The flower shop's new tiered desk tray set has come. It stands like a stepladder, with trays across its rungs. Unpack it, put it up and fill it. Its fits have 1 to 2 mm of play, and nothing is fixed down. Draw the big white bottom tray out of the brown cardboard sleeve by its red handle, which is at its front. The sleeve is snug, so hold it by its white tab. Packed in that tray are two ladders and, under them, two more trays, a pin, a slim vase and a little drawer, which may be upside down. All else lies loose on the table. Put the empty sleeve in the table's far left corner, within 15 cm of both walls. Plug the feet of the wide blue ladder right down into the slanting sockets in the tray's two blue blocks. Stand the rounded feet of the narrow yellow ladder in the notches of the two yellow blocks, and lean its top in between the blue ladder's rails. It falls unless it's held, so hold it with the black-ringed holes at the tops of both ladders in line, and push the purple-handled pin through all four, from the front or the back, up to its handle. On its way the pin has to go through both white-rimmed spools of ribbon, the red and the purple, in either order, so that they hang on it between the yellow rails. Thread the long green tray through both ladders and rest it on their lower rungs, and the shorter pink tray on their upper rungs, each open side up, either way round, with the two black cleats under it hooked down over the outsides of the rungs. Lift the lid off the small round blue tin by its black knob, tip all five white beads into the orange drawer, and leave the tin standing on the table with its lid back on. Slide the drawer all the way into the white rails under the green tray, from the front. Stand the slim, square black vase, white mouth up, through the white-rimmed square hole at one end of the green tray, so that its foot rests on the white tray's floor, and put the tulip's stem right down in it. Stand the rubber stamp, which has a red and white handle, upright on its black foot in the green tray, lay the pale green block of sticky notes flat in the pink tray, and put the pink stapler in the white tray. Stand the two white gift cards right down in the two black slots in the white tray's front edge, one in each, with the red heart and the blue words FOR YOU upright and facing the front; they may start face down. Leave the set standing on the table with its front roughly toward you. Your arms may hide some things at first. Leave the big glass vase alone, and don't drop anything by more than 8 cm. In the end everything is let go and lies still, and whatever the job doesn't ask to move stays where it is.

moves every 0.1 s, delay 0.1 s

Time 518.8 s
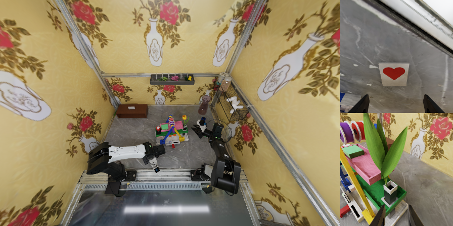C549 R545675359425524562563494578030 L460712309488597521415500447069

hold
hold
hold
hold
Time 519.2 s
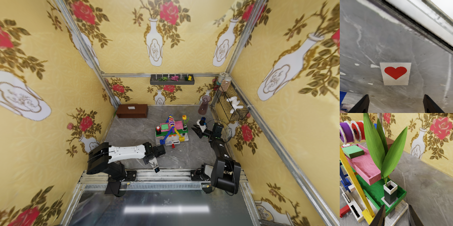C549 R545675359425524562563494578030 L460712309488597522415501448069

hold
L502506502500499499500
L504513504501499498500
L503519504
L502521504
L501519504
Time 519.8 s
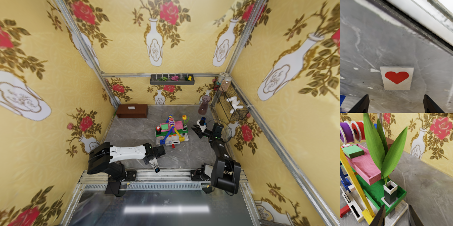C549 R545675359425524562563494578030 L460716309489597523415502448069

L502515504
L502510503
L501509503499499500500
L499510502
